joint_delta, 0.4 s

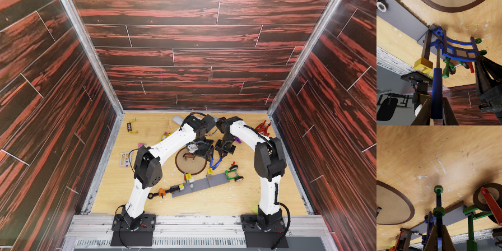R joints 23 119 96 -77 -12 50, 313 -139 90, -24 12 -96, -48 -88 1, 7. L joints -45 121 119 -78 28 -107, 252 -58 186, -25 -43 -87, 87 -50 0, 13. Camera -114 51 911, 62 0 -78, 0 -100 0

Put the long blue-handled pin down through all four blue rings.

R500500500501500501493 L502496464528501502487
